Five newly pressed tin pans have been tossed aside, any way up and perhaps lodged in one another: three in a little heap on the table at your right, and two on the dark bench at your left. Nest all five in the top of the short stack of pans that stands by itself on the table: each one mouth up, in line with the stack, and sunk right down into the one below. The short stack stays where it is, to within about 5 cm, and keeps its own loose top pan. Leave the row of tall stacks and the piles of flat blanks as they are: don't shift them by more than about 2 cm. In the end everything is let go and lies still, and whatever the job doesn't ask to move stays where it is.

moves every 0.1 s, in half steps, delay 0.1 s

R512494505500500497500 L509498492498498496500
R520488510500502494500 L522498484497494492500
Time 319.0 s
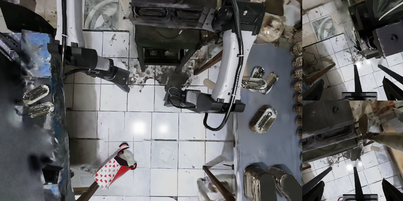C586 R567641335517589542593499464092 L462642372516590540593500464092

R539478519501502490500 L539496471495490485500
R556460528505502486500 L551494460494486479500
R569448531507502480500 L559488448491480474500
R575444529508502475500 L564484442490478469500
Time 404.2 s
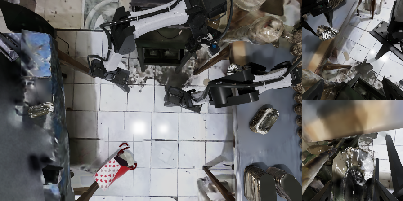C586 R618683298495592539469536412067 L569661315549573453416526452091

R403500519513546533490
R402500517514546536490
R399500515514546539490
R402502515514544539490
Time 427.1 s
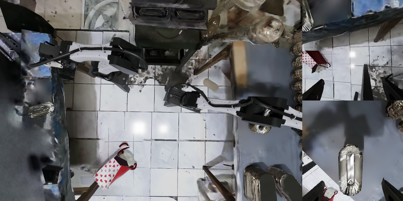C586 R667674240520596519578496438091 L394699297452586483500520598091

R499506499 L458530442502486510500
R499506499 L458526442502488513500
R499506499 L458526442504488514500
R499506499 L460524443505490515500
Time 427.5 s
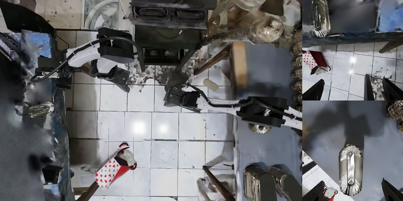C586 R667674240520596519578496438091 L386703287447581477487519597091

R499506499 L460522443508490515500
R499506499 L458518444510492519500
R499506499 L456520445511492521500
R499506499 L456520447513494522500
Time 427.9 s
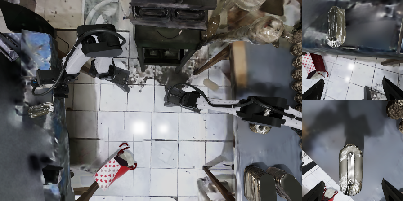C586 R667674240520596519578496438091 L377705273437573472474513596091

R497504500 L456522447513494522500
R499504501 L457520449513496525500
R499504501 L459520453514498523500
R500504500 L471518472514502515500
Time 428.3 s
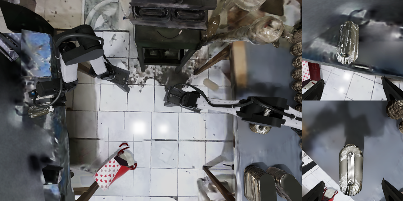C586 R667674240519596519578496438091 L370708263429565471467506594091

R499504499 L472512478512502513500
L464498474507502517500
L463496470505500518500
L467492477504500514500
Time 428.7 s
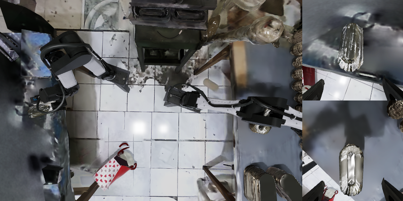C586 R666675240519596519578497438091 L367711260426561473467502594091

L466488481502502513500
L466486481501502511500
L465486477501500511500
L466486478499500510500
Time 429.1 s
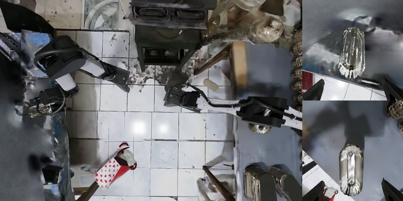C586 R666675240519596519578497438091 L365711259424559473467501595091

L470486479501500508500
L472486480499500510500
L469486481499500510500
L472488483501500508500
